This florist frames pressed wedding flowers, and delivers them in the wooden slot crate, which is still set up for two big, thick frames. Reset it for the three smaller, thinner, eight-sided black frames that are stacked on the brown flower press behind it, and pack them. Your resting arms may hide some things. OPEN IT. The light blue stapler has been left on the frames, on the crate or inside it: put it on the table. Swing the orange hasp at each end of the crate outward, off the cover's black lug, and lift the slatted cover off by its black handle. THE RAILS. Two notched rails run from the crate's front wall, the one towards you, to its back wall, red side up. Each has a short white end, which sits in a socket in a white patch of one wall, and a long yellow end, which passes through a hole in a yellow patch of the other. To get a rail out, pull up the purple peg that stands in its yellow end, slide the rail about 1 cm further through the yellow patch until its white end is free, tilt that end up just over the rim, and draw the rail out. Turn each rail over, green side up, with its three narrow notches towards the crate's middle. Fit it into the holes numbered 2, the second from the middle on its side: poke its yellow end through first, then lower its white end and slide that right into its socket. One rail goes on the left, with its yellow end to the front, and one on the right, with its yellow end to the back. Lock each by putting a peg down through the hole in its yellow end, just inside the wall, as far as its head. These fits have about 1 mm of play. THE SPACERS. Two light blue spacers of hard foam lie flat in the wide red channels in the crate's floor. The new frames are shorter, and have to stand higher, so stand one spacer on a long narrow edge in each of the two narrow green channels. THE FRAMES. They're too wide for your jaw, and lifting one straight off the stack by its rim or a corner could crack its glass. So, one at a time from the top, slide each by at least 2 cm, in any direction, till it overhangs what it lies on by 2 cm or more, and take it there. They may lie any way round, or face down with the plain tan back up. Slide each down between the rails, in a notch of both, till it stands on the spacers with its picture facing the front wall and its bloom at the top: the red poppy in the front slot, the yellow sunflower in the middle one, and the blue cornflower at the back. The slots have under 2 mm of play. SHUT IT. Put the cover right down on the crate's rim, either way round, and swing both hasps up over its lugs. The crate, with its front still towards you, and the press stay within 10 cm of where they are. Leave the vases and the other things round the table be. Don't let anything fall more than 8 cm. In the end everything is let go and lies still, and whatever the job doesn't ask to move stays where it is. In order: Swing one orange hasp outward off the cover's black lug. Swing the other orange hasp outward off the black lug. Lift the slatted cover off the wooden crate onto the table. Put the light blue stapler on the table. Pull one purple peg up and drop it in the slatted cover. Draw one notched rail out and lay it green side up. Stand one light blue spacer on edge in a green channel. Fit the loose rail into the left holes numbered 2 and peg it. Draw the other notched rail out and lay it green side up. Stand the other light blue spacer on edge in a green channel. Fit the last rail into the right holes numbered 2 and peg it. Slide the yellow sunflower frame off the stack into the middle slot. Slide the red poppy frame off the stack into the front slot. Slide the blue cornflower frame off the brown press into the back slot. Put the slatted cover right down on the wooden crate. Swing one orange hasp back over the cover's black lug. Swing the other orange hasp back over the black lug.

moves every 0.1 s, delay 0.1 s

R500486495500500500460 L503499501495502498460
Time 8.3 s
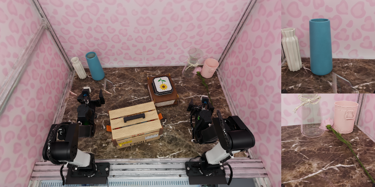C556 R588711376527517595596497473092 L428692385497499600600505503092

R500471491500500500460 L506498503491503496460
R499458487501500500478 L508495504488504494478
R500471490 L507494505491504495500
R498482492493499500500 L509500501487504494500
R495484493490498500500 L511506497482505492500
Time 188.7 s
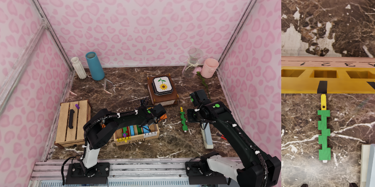C556 R567700339505595532600496498044 L504731353493589545599500514051

R499493501 L495508499
R499493501 L495508499
R499493502 L495508499
R499494502 L495507499
R499496501 L496505499
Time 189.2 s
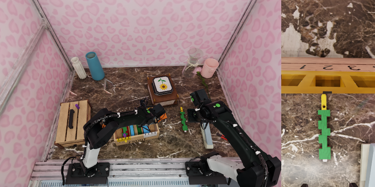C556 R567698340504594533600496498044 L503732353493590543599501515051

R499498500 L498502499
hold
hold
hold
L500499500500500500460
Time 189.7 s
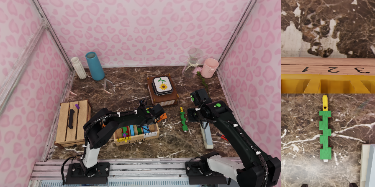C556 R566698339504594533600497499044 L502733352493590542599501514051

L500499500500500500460
L500499500500500500467
L500499500500500500467
L500499500500500500467
L499492500
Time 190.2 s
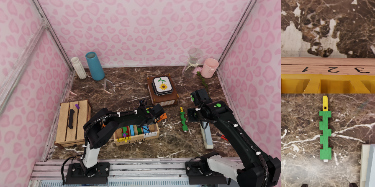C556 R566698339503594533600497499044 L502733352493590542599501514033

L499485500
L499473500
L499460500
L498447499
L496439499
R487497506505502504495 L496440498
R473493511510503507495 L494445497
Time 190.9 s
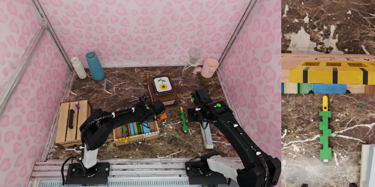C556 R566698340503594533600497499042 L502719352494590542599500514033

R469492514512504508500 L494457496
R464491517513506511500 L495462497500501498490
R463491518514509513500 L497463498499502495490
R468493516512509512500 L499465499500502493490
R465494513512509514500 L504467501500504487490
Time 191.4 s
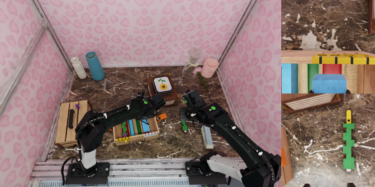C556 R551694343491588546599511499040 L500709352494591540599500514033

R464495511511510516500 L508470502500506483490
R468497508509508514500 L509475502500506483490
R466495507509508516500 L511478502501508481490
R464493505509509518500 L514481502501510479490
R469495503508507516500 L514482502502509482490
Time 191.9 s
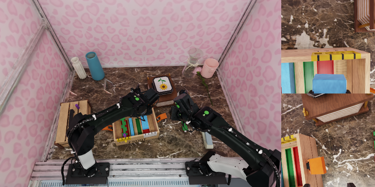C556 R538691344480582554597526497040 L501704352510592538599486509034

R467494501507507518500 L517477505504510479490
R465492499506508520500 L519475505506511477490
R470494499505507517500 L516477504506510480490
R469493496504506519500 L517474505508511479490
R470494496504507520500 L519472506509512478490
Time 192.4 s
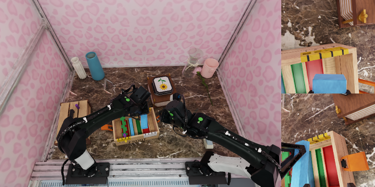C556 R524688342466573559589545496040 L503702353530589536595468501034

R473495495503506518500 L516474505509510481490
R476494495502505517500 L515472505510510482490
R480493496502505516500 L515472504511510482490
R481495495501505515500 L513473504510509483490
R483496495501504513500 L512474504510508485490
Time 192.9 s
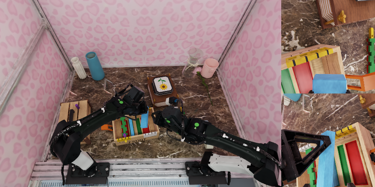C556 R514686337454565560579561495040 L504700353547581536588454490034

R487497498501504511500 L513473505510507486490
R492499501501504508500 L512472503512509484490
R496501502501504505500 L510470503514511482490
R498502503502504503500 L509470503514511482490
R499503502502503502500 L511466502515512482490
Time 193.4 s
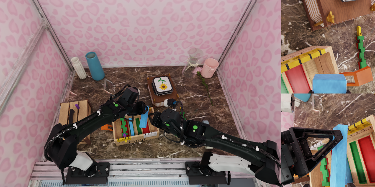C556 R509684336448560561573568494040 L504699353559572536580444480034

R500504503501503502500 L512465501517513481490
R500505503501503501500 L511466500517512482490
R500503502 L510468501514509485490
L511469502512507488490
L511471503510505490490
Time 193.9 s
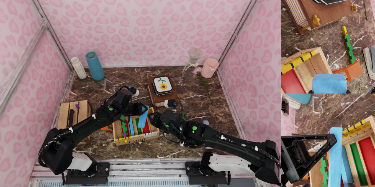C556 R509685336449559563572569493040 L505696353570561536571437467034

L508474502508504492490
R500502500 L507476502508503493490
R500502499 L506477502507503493490
R500502499 L506479502507502494490
R500502499 L504486501504501496490
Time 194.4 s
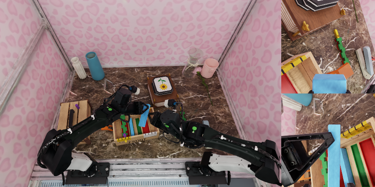C556 R509684337449558563571570493040 L507691353575555537566436462034

R500502500 L502493501
L501498500
hold
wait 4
R496505506
R493509511501499500500
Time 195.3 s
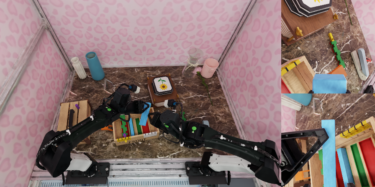C556 R509685337450559563572569493040 L507690353576553538565435460034

R492509512
R491506512
R490500511502498502500
R489499510502497502500
R492498507502498502500
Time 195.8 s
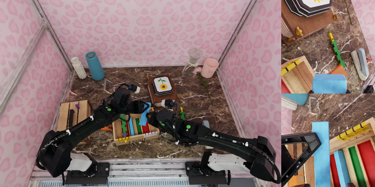C556 R506690340451560563573568492040 L507690353576553538565435460034

R493497507502498502500
R493497507502498502500
R493499508
R492500508
R493498507
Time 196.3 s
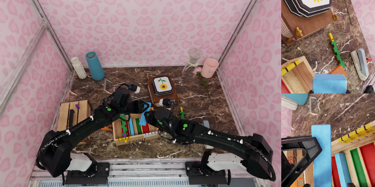C556 R505692342450560563573568493040 L507689353576553538565435461034

R495496505
R497494504501498502500
R497494503
R497494503
R497494503
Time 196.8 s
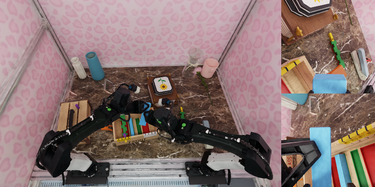C556 R504692343450560562573568493040 L507689353576553538565435461034

R498494502
R498495502
R498495501
R498496501
R499496501
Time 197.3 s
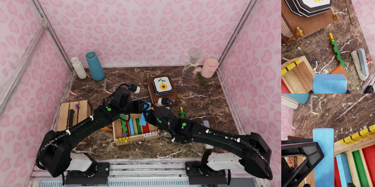C556 R504692343449559562573568494040 L507689353576553538565435461034

R499496501
R499497501
R500498501
hold
R500500500500501500460
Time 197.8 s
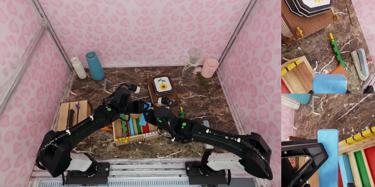C556 R503691343448559562572569495040 L507689353576553538565435461034

R500500500500500500460
R501501500500501500483
R500500500500501500483
R500500500500501500483
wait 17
L500501500500500500522
L500501500500500500522
L500501500500500500520
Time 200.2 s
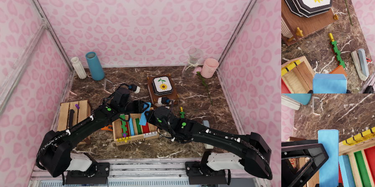C556 R504691344450559564572569493017 L507689353576553538565435461054

R498500497500497500490
R497500496500496500490
R497500496499496500490
R497500496499496500490 L488494497501501501500
R497500496500496500490 L475487493502501502500
R498500496500497500490 L471484491502502503500
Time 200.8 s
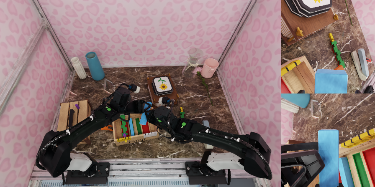C556 R504691344450559564572569493017 L505688353575553539566435461054

R492503498498495493490 L465489496505504508500
R486506499496493485490 L464499502506507514500
R482509501494492479490 L459508509507510519500
R485516499492491475490 L457510510508513521500
R495519494493493479490 L471512503505512517500
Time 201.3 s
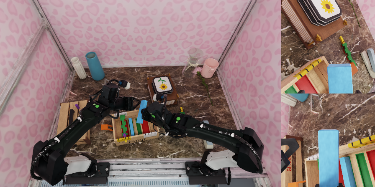C556 R498690346453565559579561496017 L492683357570557543571447454054

R499522491492493478490 L471516500504514517500
R500523490492493476490 L468516499504515518500
R498518493493494480490 L471512501503513514500
R499520492493493479490 L468511500504514515500
R502521490492492477490 L466512497504517515500
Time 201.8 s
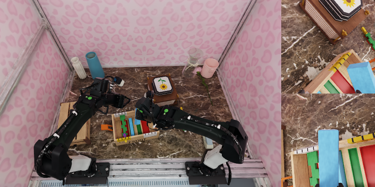C556 R494694345465579550591541500017 L477686362562567541574467441054

R502518491493493480490 L470510496502515513500
R503520490492493479490 L468511495502517512500
R506521488492492477490 L466511491502519512500
R505519489492493479490 L469511491501517510500
R506520488492492479490 L467511488501519510500
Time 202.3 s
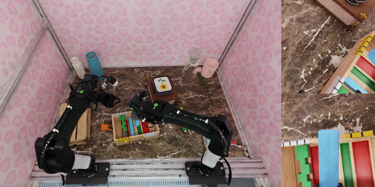C556 R491697344477588542597522506017 L461689365555574538569484430054

R509520487491492477490 L467510485501522509500
R509518488492493479490 L469509485501520507500
R510524487492494481490 L469509482501521506500
R512529487493495483490 L469510478501523504500
R511528489494496486490 L473508480501521503500
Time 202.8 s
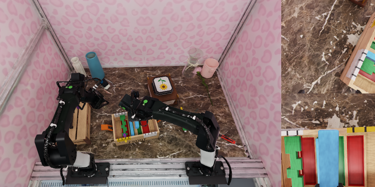C556 R492702342490594534599505513017 L446691364552579532556496417054

R508532492496497490490 L472508477502522501500
R507534493497498493490 L474507475503524499500
R506534494498499495490 L477505476503521498500
R505537495499500496490 L491503480501516496500
R502536496 L504500484499512495500
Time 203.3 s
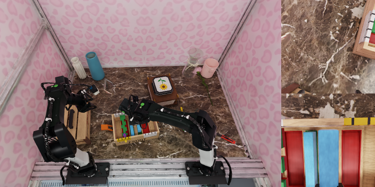C556 R493711341495595531599501515017 L431694360553581527539505408054

R502535497 L510498487497508494500
R502527497 L509498489496504494500
R502525497 L508499489496503494500
R503525496 L508499490495502494500
R505526495499500496490 L507499491495501495500
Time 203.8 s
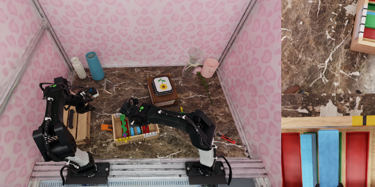C556 R492717342493594532599502516017 L433694359556579524532506406054

R506526495499500496490 L504500493496500496500
R507525495499500496490 L502499496498500498500
R506524495499500496490 L501499498
R506523495499500496490
R506522495498500495490
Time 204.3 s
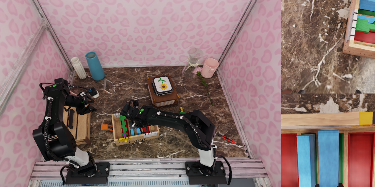C556 R492721342492594533599503516017 L434694357559578521532501405054

R507520495498500495490
R508518494498500495490
R508516494498500495490
R509515494498500495490
R509514494498500495490
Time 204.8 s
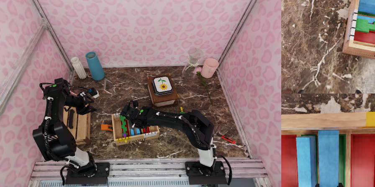C556 R491722342491594533599504516017 L434694357559578521532501405054

R509514494498500494490
R508513494498500495490
R506509496499500496490
R505505497499500497490
R503501499
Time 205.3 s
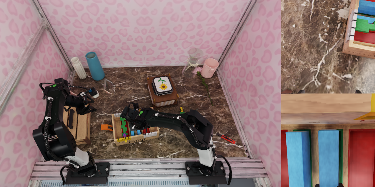C556 R493726340494595531599500516017 L434694357559578521532501405054

R503500500
R502500500
hold
hold
hold
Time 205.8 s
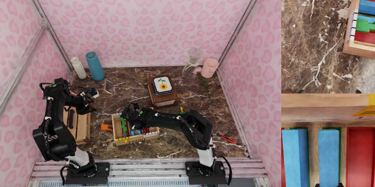C556 R494726340495595531599500516017 L434694357559578521532502405054

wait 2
R500499502
R500498503
R500498503
R500497504501501500490
R500499504
R500502504500501499490
R500505503
R500506503500501498490
R499505503
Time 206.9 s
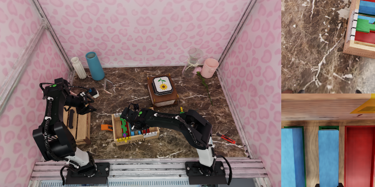C556 R495728340498595530599497516017 L434694357559578521532502405054

R499504503
R499503503
R499502503
R499501503
R499500503
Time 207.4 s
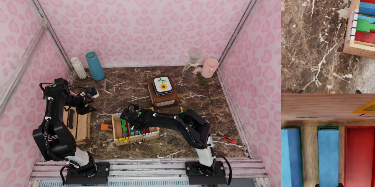C556 R495729340499595530599496516017 L434694357559578521532502405054

R499500503
R499500503
R499500502
R499500502
R499500502
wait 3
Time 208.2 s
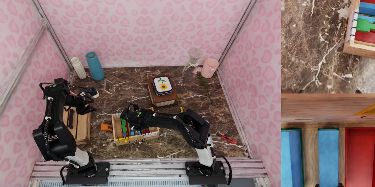C556 R494729340499595531599496516017 L434694357559578521532502405054

hold
R499500500499500500515
R499500500499500500515
R499500500499500501513
hold
R499498499
R499498498
